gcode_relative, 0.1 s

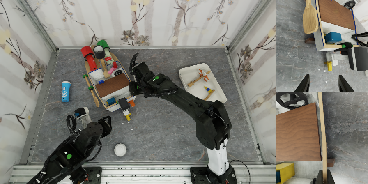R 397 59 102, 34 43 -84, 35 -88 -31, 7. L 220 186 132, 75 -23 -62, 24 -78 58, 49. Camera 2 36 858, 45 0 -89, 0 -100 0

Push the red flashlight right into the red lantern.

T1 G91 G1 X0.0 Y0.0 Z0.0 A0.0 B0.0 C0.0 S0.0
T2 G91 G1 X9.5 Y13.5 Z7.0 A0.4 B-0.3 C-0.5 S50.1
